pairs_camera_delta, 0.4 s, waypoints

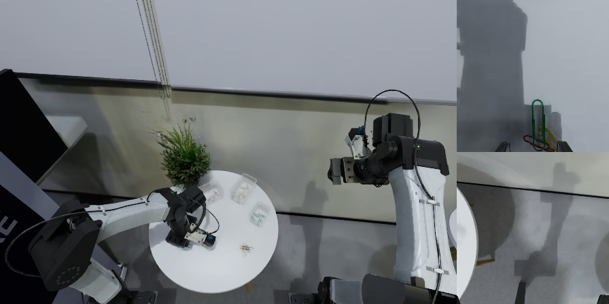R 340 67 629, 1 26 97, 100 1 -1, 92. L -144 309 764, 7 71 70, -34 67 -66, 32. Camera 806, 1 -70 -72

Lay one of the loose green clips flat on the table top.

L: position x=+7 y=+21 z=+13 rotation rx=-0.6 ry=-1.0 rz=-0.2 grip=+1
